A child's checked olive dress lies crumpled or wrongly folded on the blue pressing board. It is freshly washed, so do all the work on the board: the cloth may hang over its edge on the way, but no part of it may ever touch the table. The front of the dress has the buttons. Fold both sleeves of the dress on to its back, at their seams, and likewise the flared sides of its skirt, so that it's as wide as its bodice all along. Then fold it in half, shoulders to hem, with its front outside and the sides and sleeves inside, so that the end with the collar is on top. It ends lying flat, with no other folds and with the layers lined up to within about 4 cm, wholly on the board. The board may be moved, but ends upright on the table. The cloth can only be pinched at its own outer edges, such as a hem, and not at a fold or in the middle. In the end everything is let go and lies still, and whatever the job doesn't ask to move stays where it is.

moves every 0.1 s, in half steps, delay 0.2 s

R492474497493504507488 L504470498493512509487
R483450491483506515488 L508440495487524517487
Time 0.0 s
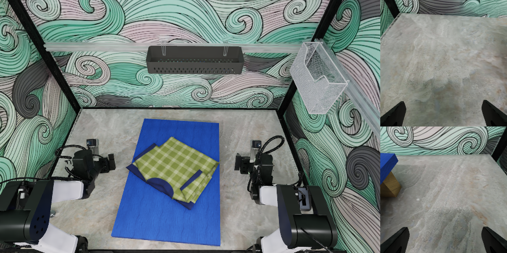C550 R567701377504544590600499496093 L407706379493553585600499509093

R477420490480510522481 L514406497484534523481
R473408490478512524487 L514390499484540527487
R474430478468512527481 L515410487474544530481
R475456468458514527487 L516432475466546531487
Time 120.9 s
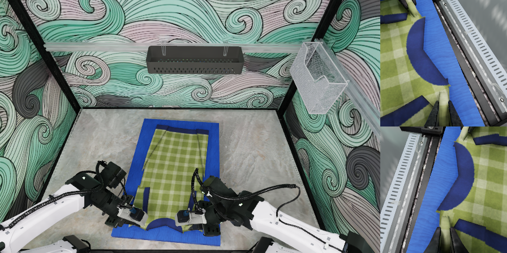C550 R501695302436576492485497599011 L460695304562574474460501408011

R509516493496500494490 L490514501501498508490
R509516493495500492490 L490514501501498508490
R509516493495500492490 L490514501501498508490
R511516493495500492490 L490514501501498508490
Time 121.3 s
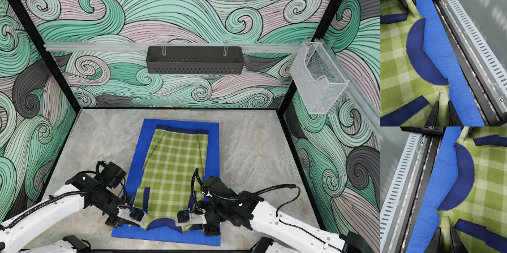C550 R501695301436576492484497599011 L460695304562574474460501408011

R511516493495500492490 L490514501501498508490
R511516493495500492490 L490514501501498508490
R511516493495502492490 L490514501501498508490
R511516493495502492490 L490514501501498508490
R511516493495502492490 L490514501501498508490
R511516493495502492490 L490514501501498508490
R511516493495502492490 L490514501501498508490
R511516493495502492490 L490514501501498508490
R509492483494502498490 L491490491498496500490
R506468473493504507490 L494466478496494494490
R503442460495506512490 L495442464495492488490
R498420450497506518490 L500422454496490480490
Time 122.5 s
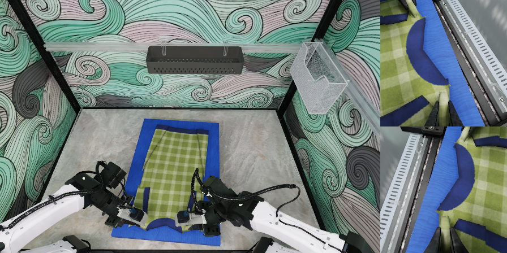C550 R501695301435576492484497599011 L460695304562574474460501408011

R492402448504510522490 L505406443498490476490
R492394448508514521490 L511396433498490472490
R490386451512518521490 L512390425498490470490
R488382453512522523490 L512386425498486470490
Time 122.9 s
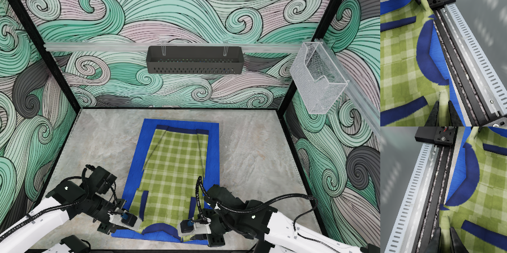C550 R502687291432573490482497598011 L458687298566572480465506407011

R488386457512528523490 L510388427500482472490
R489388459512534523490 L506392431500478476490
R489386463512538523490 L505394441500470478490
R489380469510542527490 L508390455502462474490
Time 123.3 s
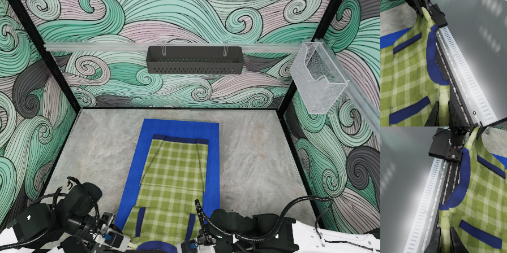C550 R501675278428569494481488597011 L458675283574565482465513407011

R488402499504542526490 L513406493500456474490
R490430523500540522490 L523424532494448474490
R493450539498534520490 L527438558490444475490
R494452527495522518490 L521444534490466477490
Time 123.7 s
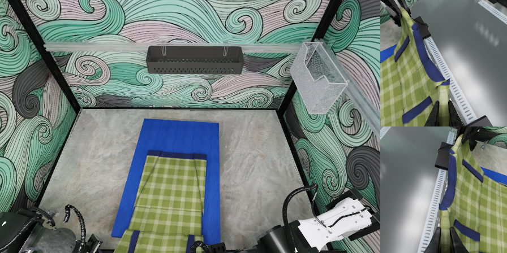C550 R500665267425566502486480597011 L455667269573565481460519410011

R493448517494514521490 L517444515490482477490
R493448511494512521490 L514446505490490477490
R493452507493508519490 L514452499492496479490
R492464503495504514490 L508466495495500484490
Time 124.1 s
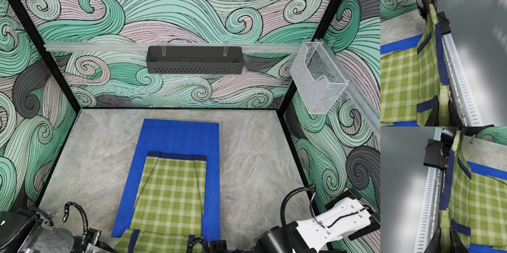C550 R500664271425565511496479598011 L457665275578563495479519404011

R494480498497500508490 L504480496497502492490
R494492496 L502490496
R496496496 L500498496
R496496498 L498502496
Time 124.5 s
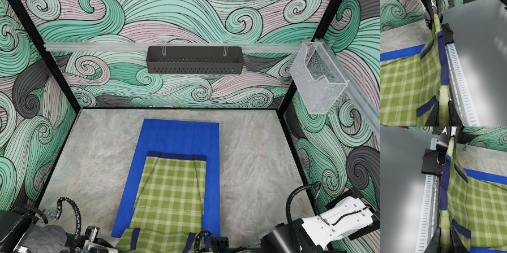C550 R500660272421560512500480598011 L459660276582557496483518403011

L498504496
L498504496
L498504498
L498504498
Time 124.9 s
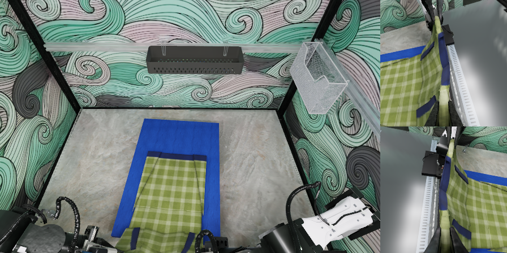C550 R499659272420559512500481598011 L459659276583556496483518403011

R500502496 L498504498
L498504500
hold
hold
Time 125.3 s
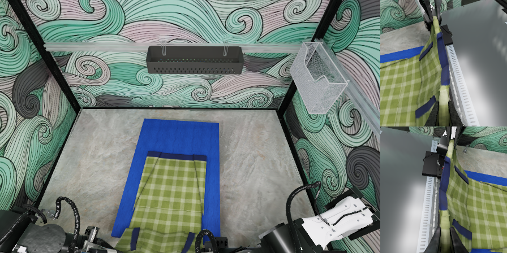C550 R499659272420559511500481598011 L459659275583556494481518403011

hold
R504490528504502500490 L500494530504496500490
R507480556508506501490 L505484558508494497490
R508476572510506501490 L505474568510496495490
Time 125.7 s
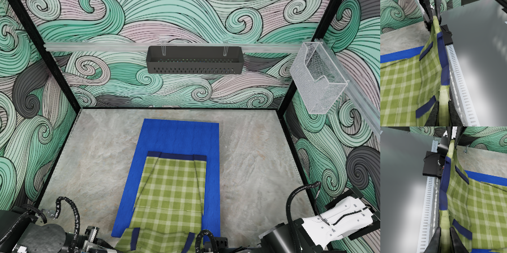C550 R499659272420560511500481598011 L459659276582556495482518403011

R512476571512502501490 L508470550512514495490
R511478567514496499490 L513474537512526497490
R509482559514494497490 L517478533510528497490
R507480558514490497490 L519478537510528495490
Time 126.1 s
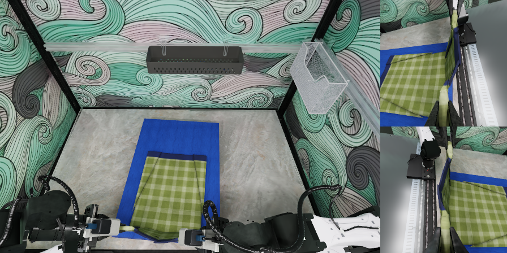C550 R500654286421557522511477597011 L458655292583555512499523403011

R503482556512488497490 L521476538512526495490
R498488554512486497490 L520476543509522493490
R492494555510484497490 L522480550510518495490
R487494557510482497490 L523484558510516495490
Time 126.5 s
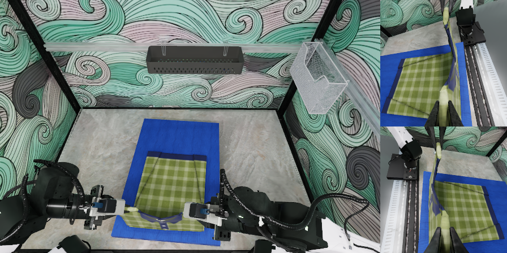C550 R503649300422555530516471594011 L460652303583554512496528404011

R487490557510482499490 L525486558510514495490
R485494559506482502490 L525490566507510493490
R485500559504482504490 L526494570505510494490
R486504553500484504490 L523494566504508494490
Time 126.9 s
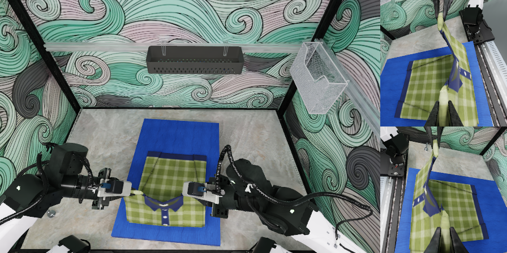C550 R503649313424556533515467593011 L463651315583554512493531405011

R486510553496484504490 L524504568498508494490
R488514555493484507490 L524514568493508493490
R490518551491486507490 L519514557491508493490
R490528551484488505490 L519518559487508493490
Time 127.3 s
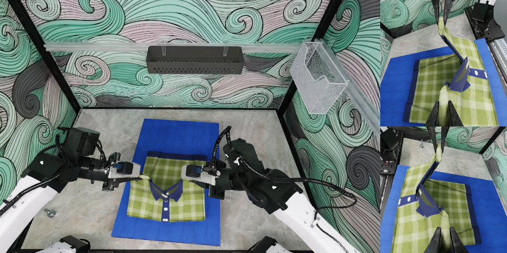C550 R502651326424557530513468594011 L466653328583555510492529405011

R492530551481488508490 L519522559483506493490
R494524545483490507490 L518520551486506495490
R498534544477490508490 L514530551478506496490
R499540542473490508490 L510534551474506496490
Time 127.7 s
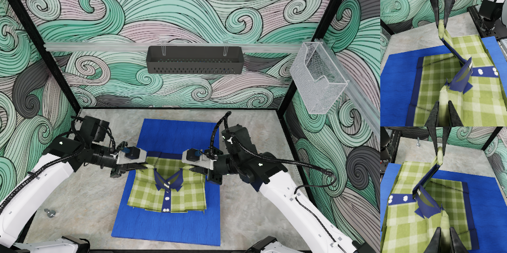C550 R502656337423558525513475596011 L468658339583556506492522403011

R498534530475492508490 L507530538476504496490
R502546528466492507490 L502542530466504497490
R504548526463492509490 L502546528460506497490
R503538516467492509490 L502534520466504497490
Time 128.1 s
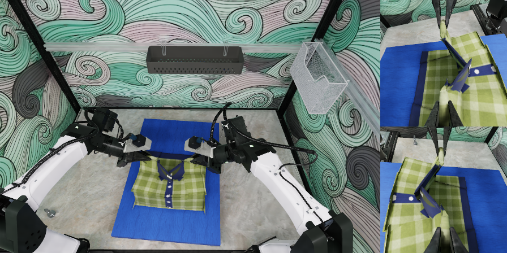C550 R503662347422559519513486598011 L469664349582557501492513401011

R509548513462494507490 L502544520462504497490
R509550509458492507490 L499542516458504497490
R510552519455492510490 L500544528455504496490
R514560521448494508490 L498552528452502498490
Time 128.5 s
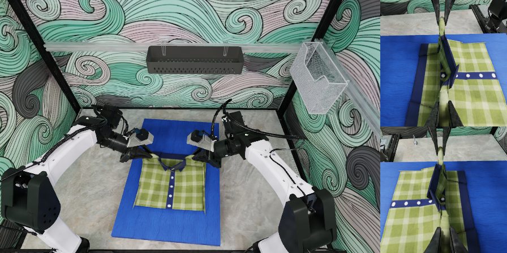C550 R504669354420559511513498599011 L468670356582557493491500400011

R513556511448494508490 L497550518450502498490
R511548507450494508490 L497542514452502498490
R510544505451496510490 L497540514452502498490
R510546505449496510490 L495542512448502498490
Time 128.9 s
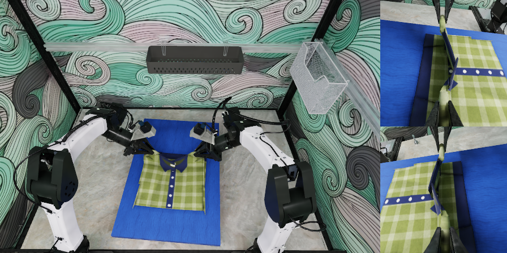C550 R507677363419559501512515598011 L468679365581556484491484402011

R507534489456496508523 L498532496456502498524
R502520476466498507523 L498518480466502497524
R499506462474498504518 L498508470476502500518
R497500464476498506500 L502500474480500498500
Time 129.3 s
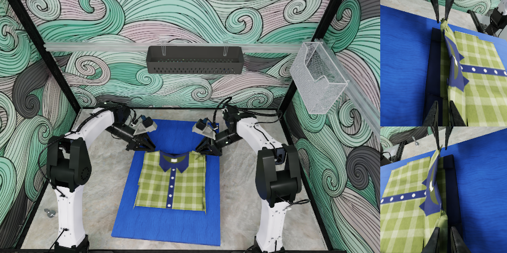C550 R508684369418557492511528595024 L467684371581553476491470405024

R497502466478498506500 L502502478480500498500
R497502468478498506500 L502502478482500497500
R502472474482500503500 L501470484495498492500
R505442482486502499500 L497440490509498487500
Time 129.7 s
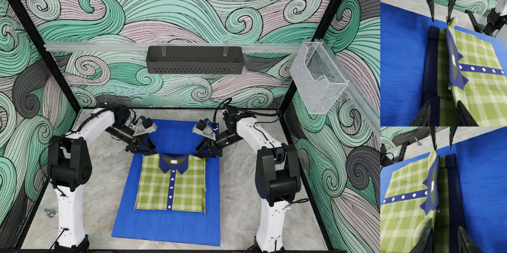C550 R508683368417555490510531594032 L467684370581552473491467406033

R517428485492508495500 L483424487519492490500
R529422482499512490500 L468410480526486494500
R549444464499522482500 L451420468525476506500
R563456455504528476500 L441438465519468514500
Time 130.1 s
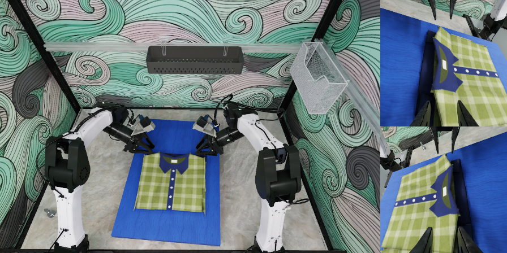C550 R509677366417554488510536593032 L466680368583550475491468406033

R570474448504534472500 L433468463512462523500
R573490456506536469500 L425488468508458529500
R571502464508538469500 L423500472507456532500
R572508470508540469500 L424502474507454532500
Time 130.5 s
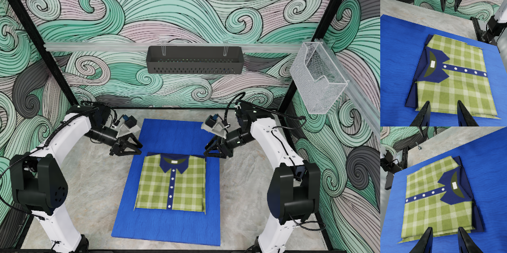C550 R517668358420560499523533592032 L457669360583555492506476403033

R572510472510542469500 L424504474507452532500
R572508474510544471500 L424506474506450530500
R572510476510544471500 L424508474506448530500
R572510478510544473500 L422508476506448528500
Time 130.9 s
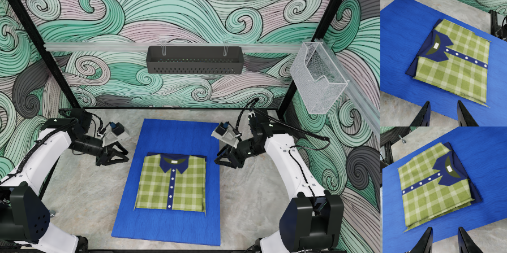C550 R527668350429569514542526587032 L446668352576565508528479406033

R572512478510544475500 L422510478506446526500
R572514478510546477500 L422512478508446523500
R553512490509534481500 L443512491506460520500
R550510494509532483500 L447510494507462517500
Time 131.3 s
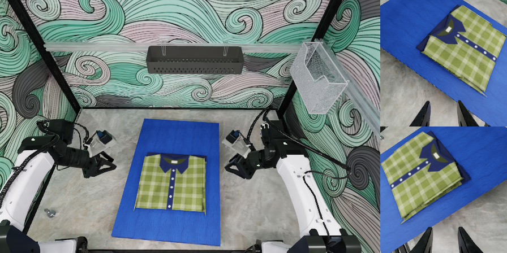C550 R536669344441575530560517578032 L435669345564572526551485416033

R546510498509530483500 L450512498507464515500
R550514494509532485500 L447514494507462515500
R538506499509526487500 L460504501507472513500
R536504503507524489500 L464502505509476511500
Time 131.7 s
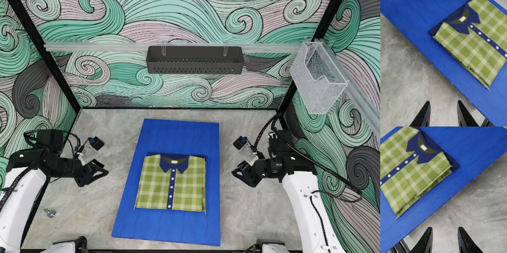C550 R542670340449577539570511570032 L429671341555576536565489425033

R533504505507522489500 L464504507507476511500
R534508503505522490500 L464506503507476511500
R532504501507520489500 L468502503509478511500
R530502504507520489500 L468502505509478509500
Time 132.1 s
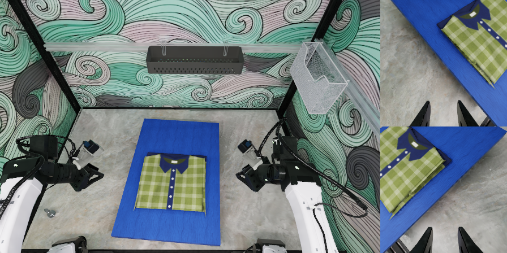C550 R545670338455578544576507565032 L425671339549577541572491431033

R530504504507518489500 L468502505507478509500
R530506504507518491500 L466502507507480509500
R527504506505516492500 L473502508507482509500
R521502508505514494500 L477502510507486509500
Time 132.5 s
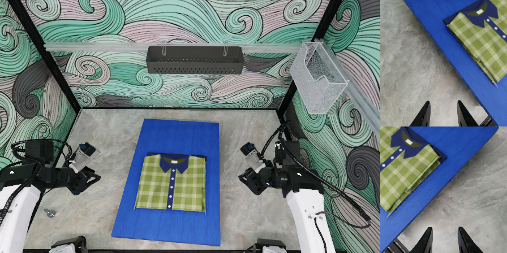C550 R548671336459578547579505561032 L423672337544577545577493436033

R517500511505512494500 L483500511507490507500
R517500511505510494500 L483498513507490507500
R515500513505510494500 L485498513507490507500
R515500513505508494500 L485498513507492507500
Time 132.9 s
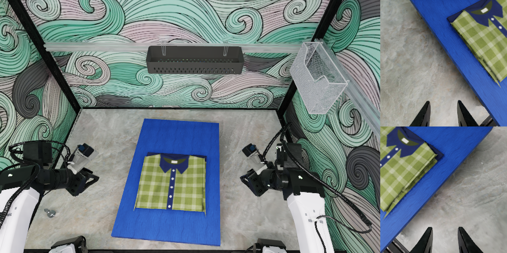C550 R549671336461578549581504559032 L422672337542578546579494439033

R513500511504508496500 L487498511506494505500
R509498507504504496500 L491498509506496504500
R506500504 L495500506
R502500502 L498500502
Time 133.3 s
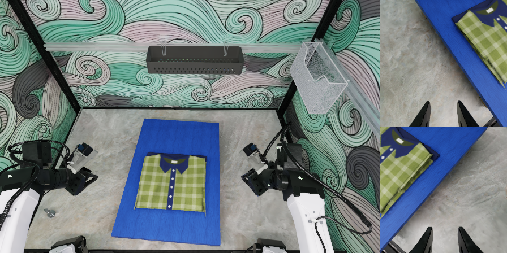C550 R550671337464578551583501556032 L420672338539578549580497441033

L500500502
L500500500
hold
hold
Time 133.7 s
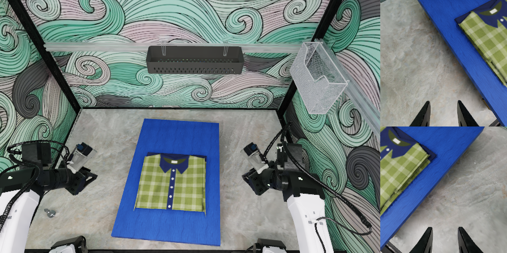C550 R551671337466578552583500555033 L419672338538577551581499442033

hold
hold
hold
hold
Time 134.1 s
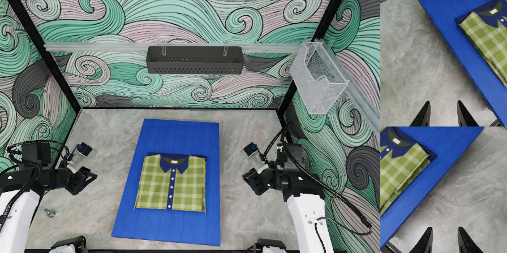C550 R551671337466578552583500555033 L419672338538577551581499442033

hold
hold
hold
hold
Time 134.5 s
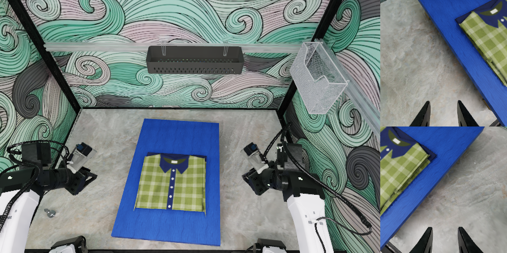C550 R551671337466578552583500555033 L419672338537577551581499442033

hold
hold
hold
hold
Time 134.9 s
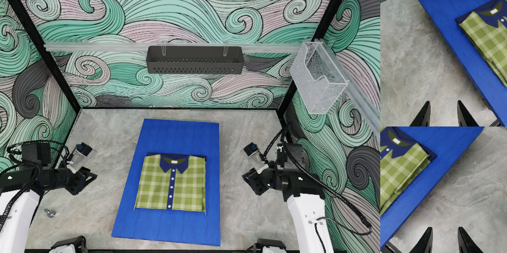C550 R551671337466578552583500555033 L419672338537577551581499442033

done
